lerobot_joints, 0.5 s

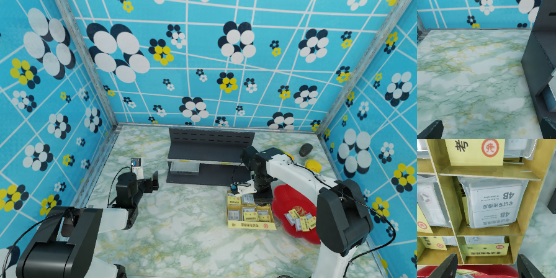R joints 28 110 84 -69 10 -62, 311 -173 68, -1 -19 -98, 100 0 -1, 57. L joints -1 89 22 43 -2 -2, 388 304 82, 92 2 -40, 3 -100 1, 93. Camera -51 45 797, 67 0 -74, 3 -100 3
{"right_j1.pos": 27.9, "right_j2.pos": 110.5, "right_j3.pos": 84.2, "right_j4.pos": -68.8, "right_j5.pos": 9.6, "right_j6.pos": -61.6, "right_grip.pos": 62, "left_j1.pos": -1.4, "left_j2.pos": 88.8, "left_j3.pos": 22.1, "left_j4.pos": 43.2, "left_j5.pos": -2.2, "left_j6.pos": -1.9, "left_grip.pos": 100}

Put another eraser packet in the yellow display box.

{"right_j1.pos": 22.0, "right_j2.pos": 104.0, "right_j3.pos": 82.7, "right_j4.pos": -74.0, "right_j5.pos": 8.5, "right_j6.pos": -35.5, "right_grip.pos": 60, "left_j1.pos": -1.4, "left_j2.pos": 88.8, "left_j3.pos": 22.1, "left_j4.pos": 43.2, "left_j5.pos": -2.2, "left_j6.pos": -1.9, "left_grip.pos": 100}
